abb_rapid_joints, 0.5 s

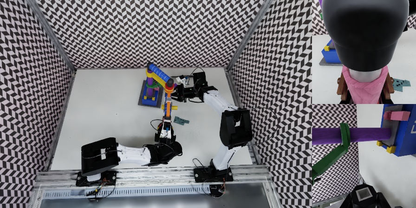R joints 10 105 75 -20 -63 39, 396 -83 181, 13 92 -36, 0 -37 -93, 31. L joints -78 105 53 20 -67 -30, 234 -60 142, 97 -14 -22, -14 -99 0, 32. Camera -92 19 943, 49 -3 -87, -3 -100 2
T_ROB_R: MoveAbsJ [9.7,105.5,74.7,-19.9,-63.2,39.2], vmax, fine, tool0;
T_ROB_R: g_MoveTo 31.2;
T_ROB_L: MoveAbsJ [-77.8,105.0,52.6,20.4,-66.8,-29.9], vmax, fine, tool0;
T_ROB_L: g_MoveTo 32.5;

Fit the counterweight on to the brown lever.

T_ROB_R: MoveAbsJ [7.7,109.0,79.8,-25.9,-65.5,35.5], vmax, fine, tool0;
T_ROB_R: g_MoveTo 0.0;
T_ROB_L: MoveAbsJ [-77.5,105.0,52.5,20.6,-66.9,-29.9], vmax, fine, tool0;
T_ROB_L: g_MoveTo 0.0;
